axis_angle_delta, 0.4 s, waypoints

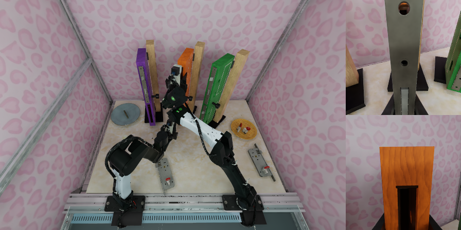R 504 9 449, 90 -38 23, -39 -92 0, 40. L 412 49 148, 92 -38 -6, -39 -92 -2, 20. Camera -111 59 883, 63 0 -78, -1 -100 0

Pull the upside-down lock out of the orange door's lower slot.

right position: 0.0 0.0 0.0; rotation: -0.61 -0.46 0.64 0.8; gripper: 0.0
left position: -0.4 0.2 5.3; rotation: -0.61 -0.79 0.04 10.5; gripper: 0.0
